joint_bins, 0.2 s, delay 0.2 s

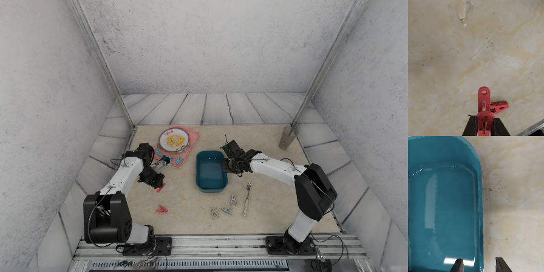R joints 39 100 70 -33 7 38, 335 -61 103, 42 19 -89, 1 -98 -20, 30. L joints 1 82 59 -65 12 32, 236 277 114, 4 -21 -98, -52 -84 16, 11. Camera -139 59 879, 67 0 -74, 0 -100 -1

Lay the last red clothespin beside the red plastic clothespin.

127 137 123 143 126 127 81 128 133 110 150 128 128 16
